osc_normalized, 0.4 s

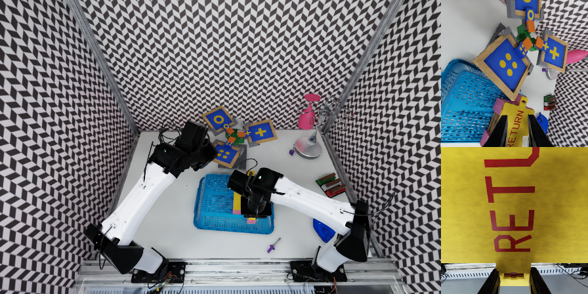R 161 -56 171, 1 -1 -100, -6 -100 1, 31. L 330 95 321, 58 -37 -73, 29 -74 61, 24. Camera -107 58 905, 63 1 -78, -1 -100 -1

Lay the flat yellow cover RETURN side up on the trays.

[-0.002, -0.004, -0.010, -0.004, 0.001, -0.008, 0.06, 0.000, 0.000, 0.000, 0.000, 0.000, 0.000, 0.50]
